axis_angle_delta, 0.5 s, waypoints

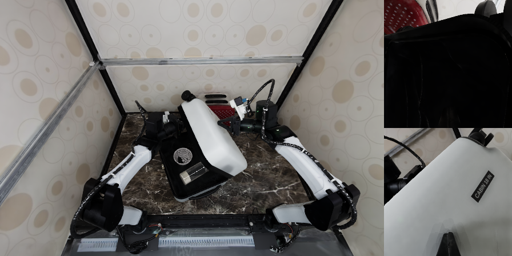R 329 -65 356, 37 89 -27, 77 -46 -44, 0. L 390 83 314, 66 -74 -15, 17 -5 98, 0. Camera -131 69 870, 64 -1 -76, -1 -100 0

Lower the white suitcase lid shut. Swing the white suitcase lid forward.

right position: 0.6 -0.9 0.6; rotation: 0.06 -0.62 -0.78 2.4; gripper: 1.4
left position: -2.2 4.1 -0.3; rotation: -0.10 -0.98 -0.15 6.1
